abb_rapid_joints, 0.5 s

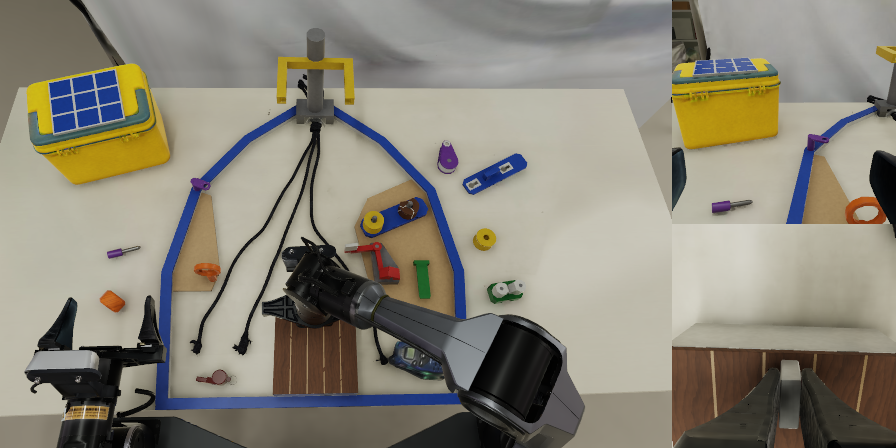R joints 55 111 -76 -1 59 57, 202 9 73, 4 -2 -100, 1 -100 2, 10. L joints 2 0 1 3 10 -2, 185 299 202, 100 4 -9, 3 -100 -3, 99. Camera 9 14 857, 42 -5 -90, -2 -100 5
T_ROB_R: MoveAbsJ [54.9,110.6,-76.1,-0.9,59.2,56.5], vmax, fine, tool0;
T_ROB_R: g_MoveTo 10.2;
T_ROB_L: MoveAbsJ [1.5,0.3,1.5,2.8,10.3,-2.0], vmax, fine, tool0;
T_ROB_L: g_MoveTo 99.4;

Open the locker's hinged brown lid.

T_ROB_R: MoveAbsJ [59.1,101.1,-72.0,-6.4,57.7,63.9], vmax, fine, tool0;
T_ROB_R: g_MoveTo 4.5;
